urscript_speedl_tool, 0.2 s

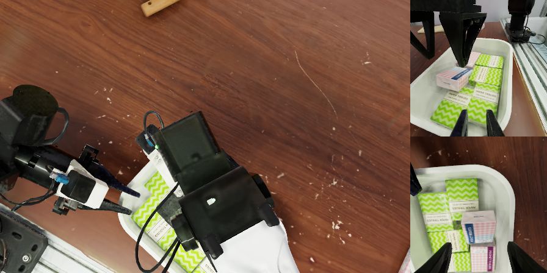R -6 672 60, -9 99 14, 71 -3 70, 64. L -116 695 49, 87 31 -39, -43 6 -90, 20. Camera 774, 0 98 21, 100 0 0

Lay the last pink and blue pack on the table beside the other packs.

speedl(in_tool([0.018, -0.003, 0.059, 0.03, 0.02, -0.04]), a=5) # right
rq_move(87) # right
speedl(in_tool([-0.002, 0.000, 0.001, 0.00, 0.00, 0.00]), a=5) # left
rq_move(202) # left
